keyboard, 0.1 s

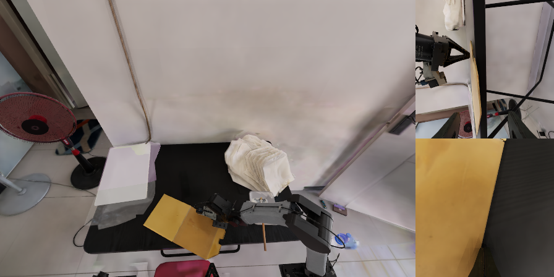R 38 879 326, -31 90 31, 20 -26 94, 3. L 21 890 118, 2 21 98, 0 98 -21, 54. Camera 894, 0 73 69, 100 -1 0

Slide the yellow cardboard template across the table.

R> a1 s1
